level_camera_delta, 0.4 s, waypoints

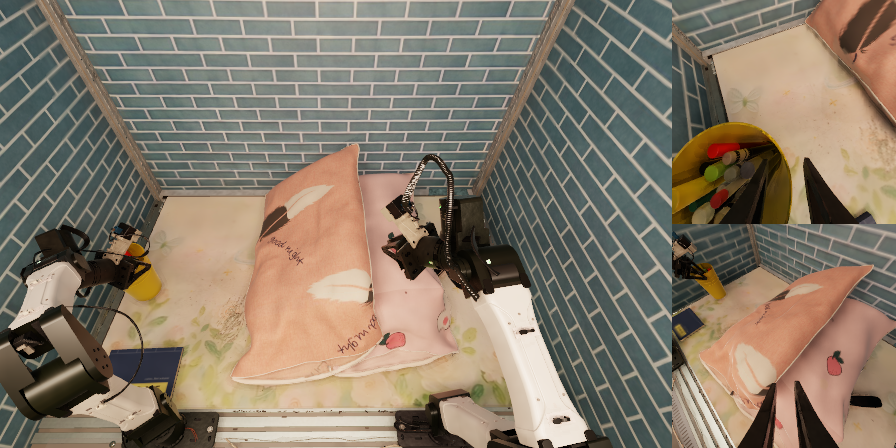R 114 557 400, -56 61 56, 71 1 71, 20. L -502 729 463, 25 73 64, 92 4 -40, 35. Camera 883, 0 77 64, 100 0 0

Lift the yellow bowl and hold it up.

R500500500500500500499 L501500500500500500480
